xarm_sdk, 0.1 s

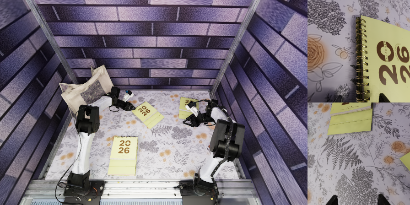R 358 -276 115, 26 70 -67, 72 -61 -35, 46. L 533 98 24, 20 -72 -67, -64 -61 46, 43. Camera -124 -55 882, 64 -1 -77, 0 -100 1
right.set_servo_cartesian([357.8, -275.8, 115.1, -152.6, -41.2, 30.9])
right.set_gripper_position(413)
left.set_servo_cartesian([532.7, 98.1, 23.9, 145.3, -35.6, -24.6])
left.set_gripper_position(383)

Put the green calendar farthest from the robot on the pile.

right.set_servo_cartesian([357.7, -275.7, 115.0, -152.5, -41.2, 30.9])
right.set_gripper_position(408)
left.set_servo_cartesian([536.1, 91.8, 24.6, 147.4, -38.8, -22.9])
left.set_gripper_position(380)
